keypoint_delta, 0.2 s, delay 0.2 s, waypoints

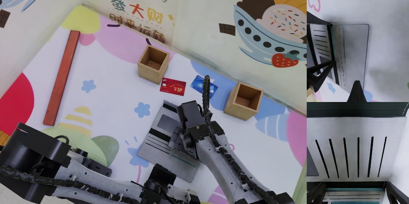R 116 797 106, 1 100 2, 90 0 -44, 93. L 38 762 29, 29 85 44, -36 53 -77, 0. Camera 811, 0 95 31, 100 0 0

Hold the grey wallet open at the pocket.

R497500491499499502499500502 L509519515501499500501499500
